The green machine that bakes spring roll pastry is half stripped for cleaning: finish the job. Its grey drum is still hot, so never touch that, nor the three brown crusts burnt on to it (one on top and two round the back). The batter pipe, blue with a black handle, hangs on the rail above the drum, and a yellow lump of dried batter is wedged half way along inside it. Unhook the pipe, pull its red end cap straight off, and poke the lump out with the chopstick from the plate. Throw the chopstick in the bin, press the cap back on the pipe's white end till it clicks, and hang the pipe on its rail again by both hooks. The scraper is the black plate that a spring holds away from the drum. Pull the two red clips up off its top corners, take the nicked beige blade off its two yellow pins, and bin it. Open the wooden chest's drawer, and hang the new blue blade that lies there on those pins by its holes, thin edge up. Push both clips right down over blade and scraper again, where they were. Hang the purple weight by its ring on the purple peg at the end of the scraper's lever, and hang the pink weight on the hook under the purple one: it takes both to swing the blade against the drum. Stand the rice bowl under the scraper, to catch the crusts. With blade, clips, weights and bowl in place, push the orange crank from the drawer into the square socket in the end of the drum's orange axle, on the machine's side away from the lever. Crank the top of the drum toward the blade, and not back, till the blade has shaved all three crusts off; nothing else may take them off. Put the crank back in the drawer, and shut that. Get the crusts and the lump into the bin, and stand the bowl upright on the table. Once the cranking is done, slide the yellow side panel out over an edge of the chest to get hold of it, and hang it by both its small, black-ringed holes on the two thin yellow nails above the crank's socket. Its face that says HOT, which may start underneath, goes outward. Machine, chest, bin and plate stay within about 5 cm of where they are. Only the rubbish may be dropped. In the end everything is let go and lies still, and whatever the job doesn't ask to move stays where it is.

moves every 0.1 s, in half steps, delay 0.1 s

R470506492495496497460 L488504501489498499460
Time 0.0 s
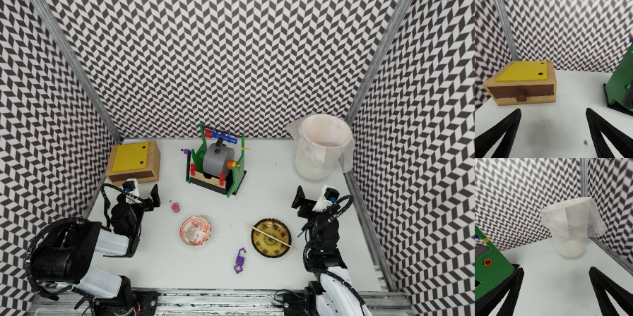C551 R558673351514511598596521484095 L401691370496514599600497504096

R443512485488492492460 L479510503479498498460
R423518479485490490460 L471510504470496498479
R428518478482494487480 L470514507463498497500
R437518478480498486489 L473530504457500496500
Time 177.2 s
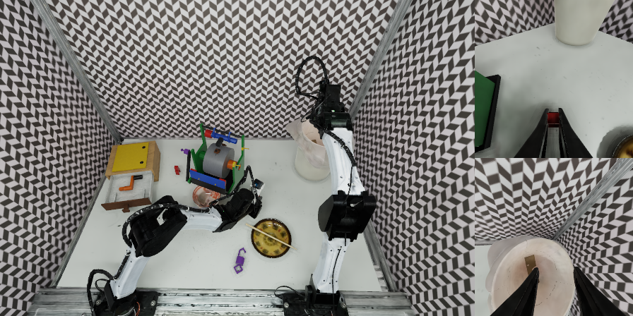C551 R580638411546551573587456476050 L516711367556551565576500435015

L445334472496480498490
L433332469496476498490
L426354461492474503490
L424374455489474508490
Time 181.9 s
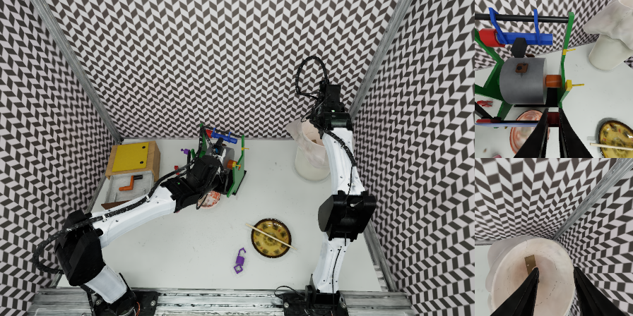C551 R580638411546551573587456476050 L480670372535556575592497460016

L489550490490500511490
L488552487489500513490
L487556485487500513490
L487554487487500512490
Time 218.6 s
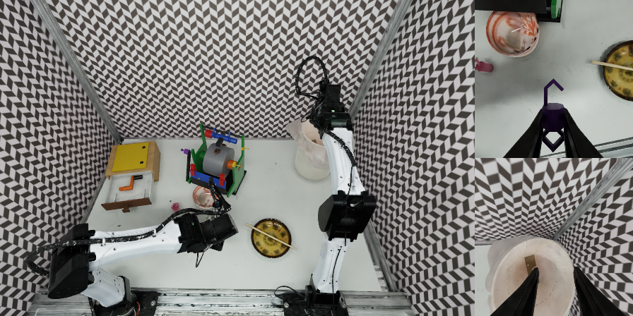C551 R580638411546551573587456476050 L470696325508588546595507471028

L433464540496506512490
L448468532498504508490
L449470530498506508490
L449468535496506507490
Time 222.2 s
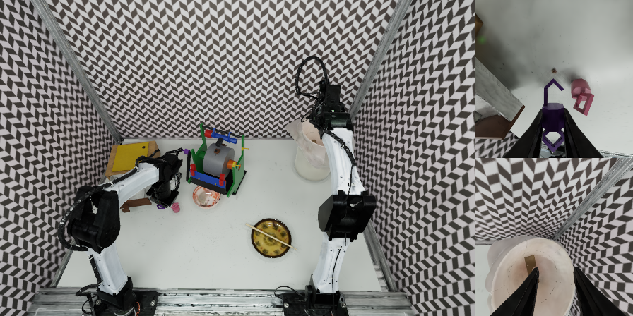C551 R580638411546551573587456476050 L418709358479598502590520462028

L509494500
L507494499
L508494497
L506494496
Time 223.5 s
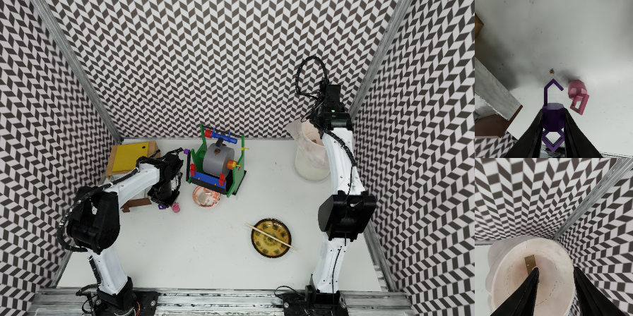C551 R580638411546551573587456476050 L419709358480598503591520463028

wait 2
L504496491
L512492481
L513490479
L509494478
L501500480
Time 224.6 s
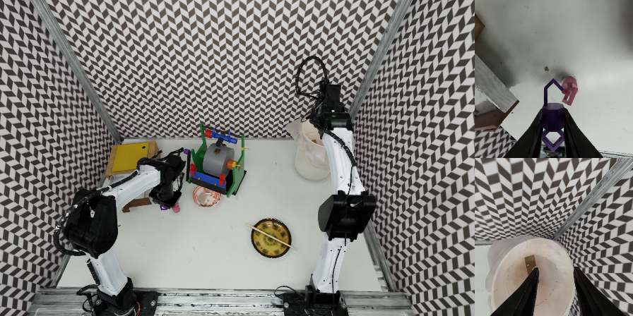C551 R580638411546551573587456476050 L423707356481598505591520463028

L506502470
L505500471
L505500471
L502502474495498502490
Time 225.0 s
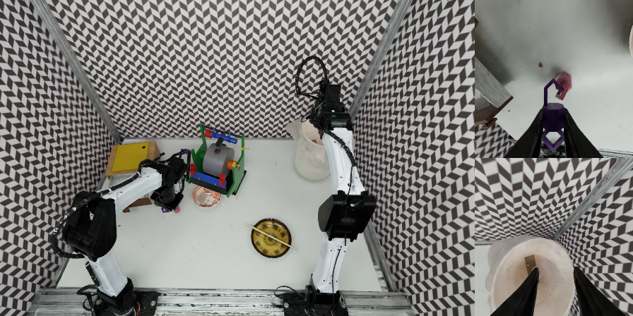C551 R580638411546551573587456476050 L424706354481598506591520463028

L498504477494498504490
L496506482494498504490
L495506484494500504490
L493498483494500504490
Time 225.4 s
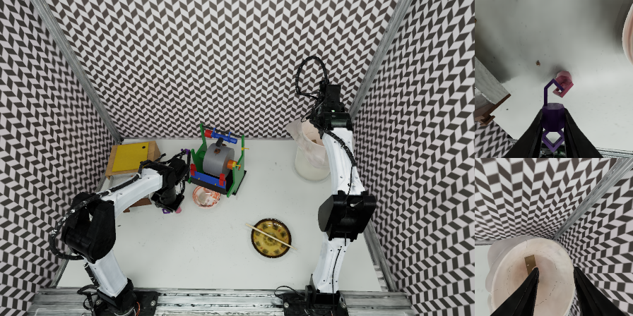C551 R580638411546551573587456476050 L425706352481598506591520464028

L493490483494500504490
L494478486494500504490
L495468488
L496444496
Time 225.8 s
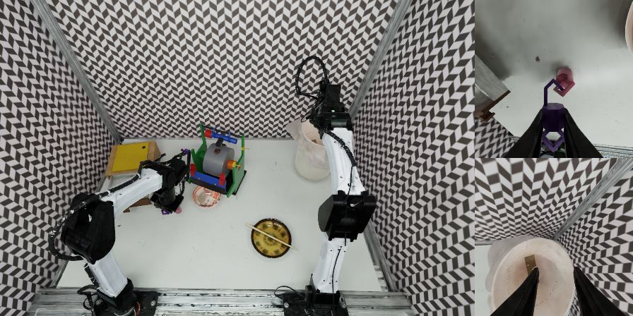C551 R580638411546551573587456476050 L425705351480598504591520463028

L498424499
L498400499508496493490
L496388496514492489490
L493382492521488481490
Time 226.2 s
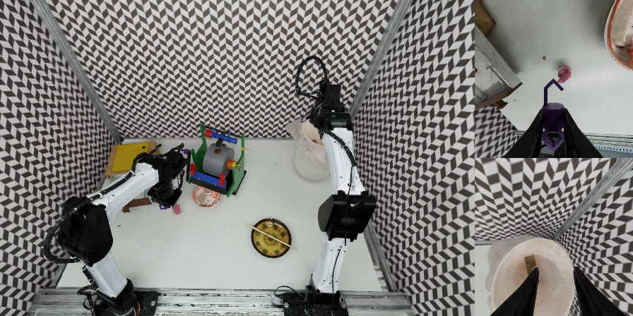C551 R580638411546551573587456476050 L425694352482598507591519464028

L492380494528484476490
L491384496532482471490
L492384498534480468490
L496384504535480466490
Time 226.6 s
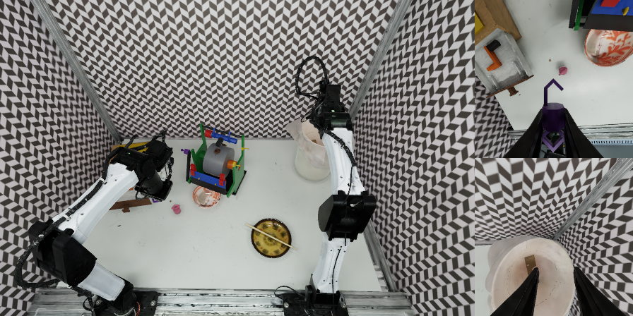C551 R580638411546551573587456476050 L425675350494597522595512473028

L500382509538482465490
L502382514538482465490
L503382517537484462490
L504418520528488471490
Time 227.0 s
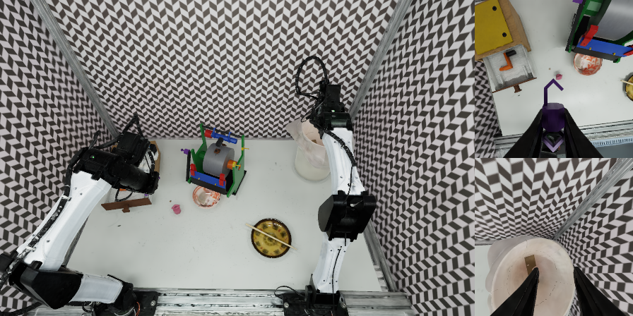C551 R580638411546551573587456476050 L423654349508591541599499484028

L505454521516492481490
L508484520507498490490
L508492524505498494490
L505492525506498496490
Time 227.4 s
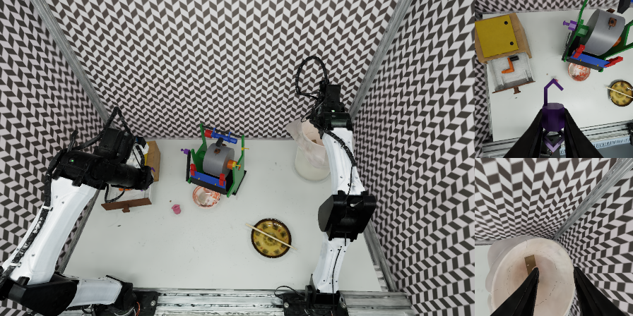C551 R580638411546551573587456476050 L423649348512588546599494486028

L504492527506498496490
L505492525506498496490
L504494522505500498490
L504494515
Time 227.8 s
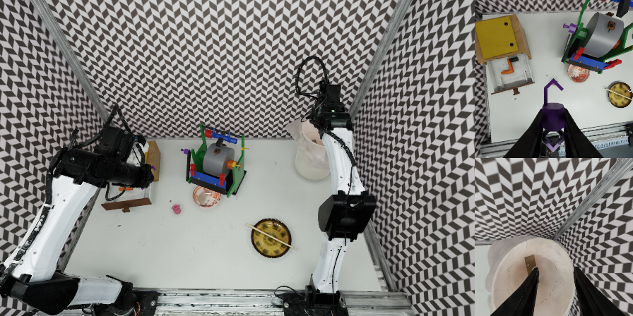C551 R580638411546551573587456476050 L423649350513588547599493487028

L503496508
L501496503
hold
hold
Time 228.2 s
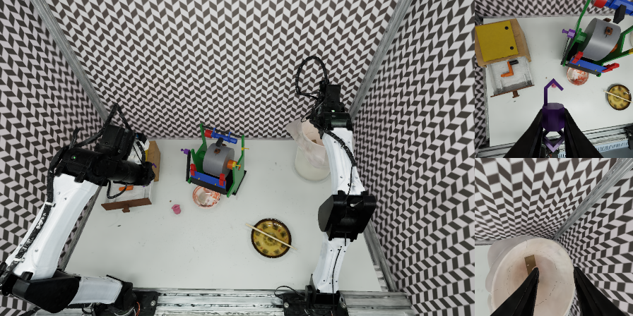C551 R580638411546551573587456476050 L424648352513587548599492487028

L500474509504494487490
L502448519510488471490
L503438530509484460490
L509444536504482453490
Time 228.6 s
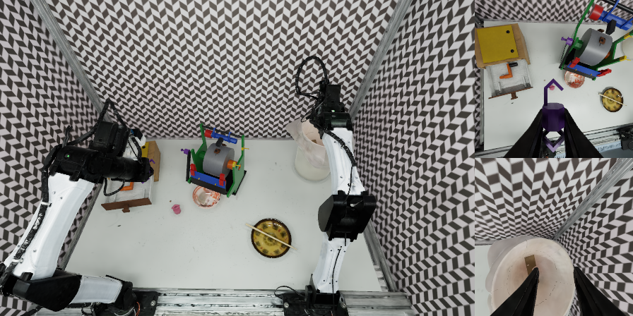C551 R580638411546551573587456476050 L423643354517584552598485490028

L515460541495484448490
L521472544489484445490
L524478546488486445490
L525478544486486444490
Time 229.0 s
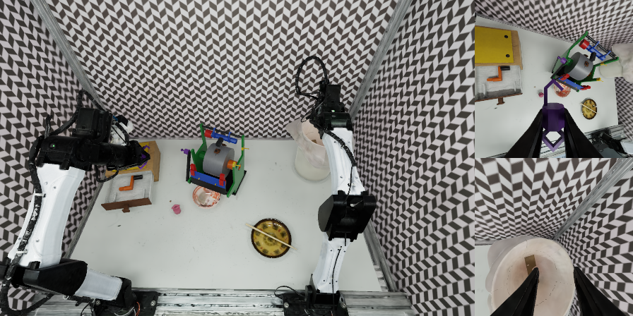C551 R580638411546551573587456476050 L422636361530578555593463501028

L527478545486488444490
L525478548484488443490
L525478548482490442490
L525478548480490441490
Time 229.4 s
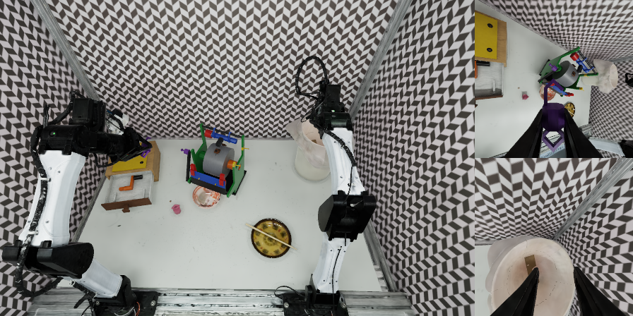C551 R580638411546551573587456476050 L423634369544572554580442513028

L525478548480492441490
L526480547478494442490
L528482547476494441490
L527488549473496442490
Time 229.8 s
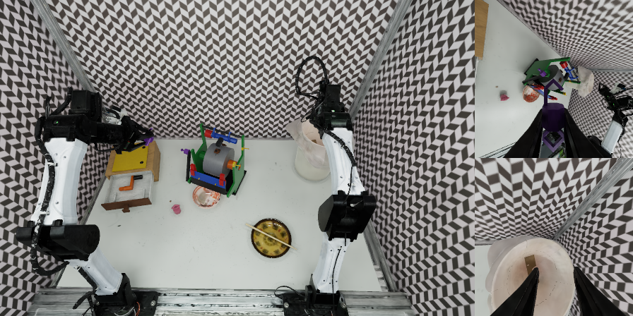C551 R580638411546551573587456476050 L425632380559563551559423526028

L526500547471496443490
L523506547468496444490
L523526547464498446490
L524538550463498448490
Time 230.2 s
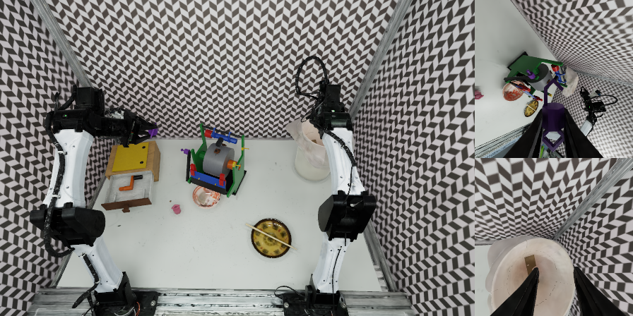C551 R580638411546551573587456476050 L426634387569555547540417538028

L523556543463500457490
L521568535462502463490
L519580530462504470490
L517588529461506471490
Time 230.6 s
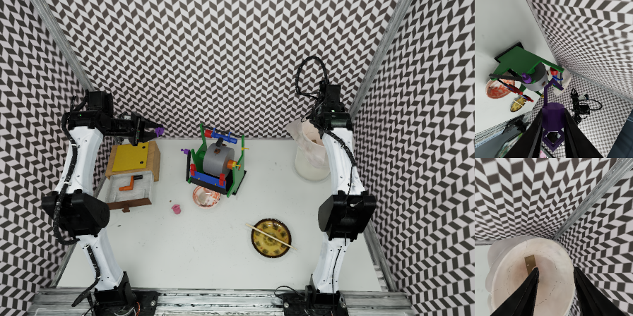C551 R580638411546551573587456476050 L428642395577549540525418552028

L515594528460504473490
L514594525460504473490
L512564513471504479490
L513562511471504479490
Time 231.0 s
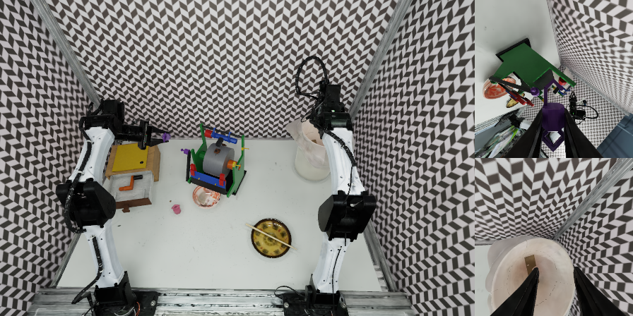C551 R580638411546551573587456476050 L429657401581549532518427565028

L514562512469504478490
L516570517465504476490
L513558509471504479490
L514554503469502478490
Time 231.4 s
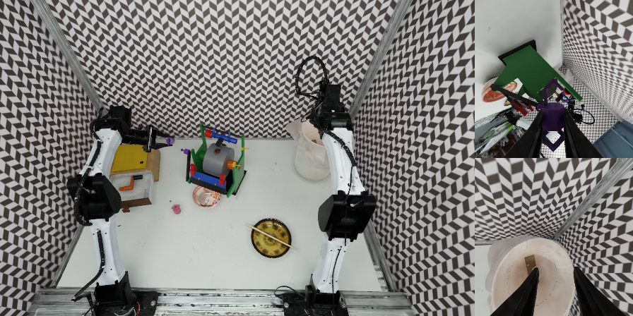C551 R580638411546551573587456476050 L430668405584547527515433573028

L514540498471502479490
L513526496474502480490
L524522488479502483490
L532514476480502486490
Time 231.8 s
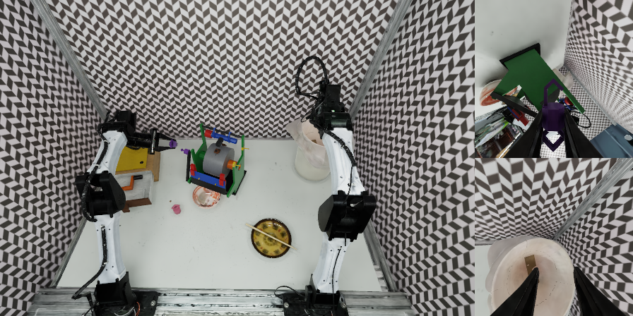C551 R580638411546551573587456476050 L430675408586546524511438578028

L538506470485504486490
L531480473493504487490
L535460475501504489490
L533452474503504490490
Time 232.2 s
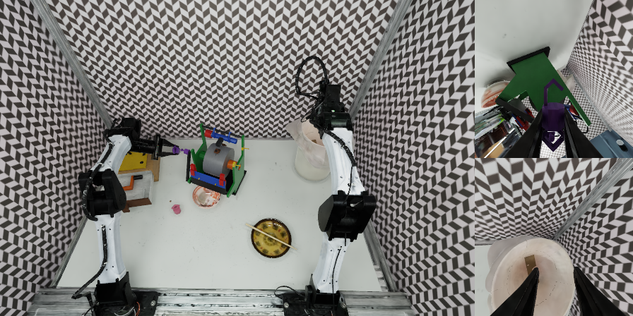C551 R580638411546551573587456476050 L432682407586546521509445583028

L534456472501504489490
L534464472498504490490
L535472471497504492490
L530474472496504491490
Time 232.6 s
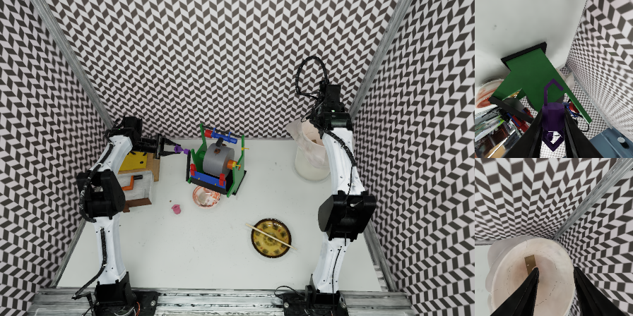C551 R580638411546551573587456476050 L435680406587545522509443581028

L524472474497504492490
L518470478497504492490
L516470477497504492490
L516470477496504494490
